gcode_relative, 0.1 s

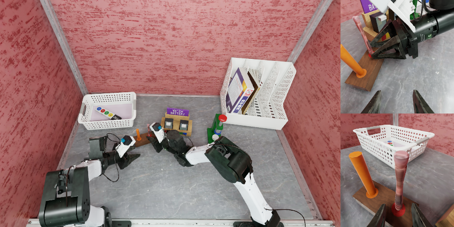R 417 149 53, 61 74 -28, 77 -63 2, 40. L 308 217 80, 51 -74 -45, -82 -57 0, 45. Camera -128 71 884, 64 -2 -77, 0 -100 2

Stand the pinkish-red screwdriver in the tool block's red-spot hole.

T1 G91 G1 X-9.1 Y-11.0 Z6.1 A-0.2 B0.2 C0.0 S40.3
T2 G91 G1 X0.0 Y0.0 Z0.0 A0.0 B0.0 C0.0 S45.0
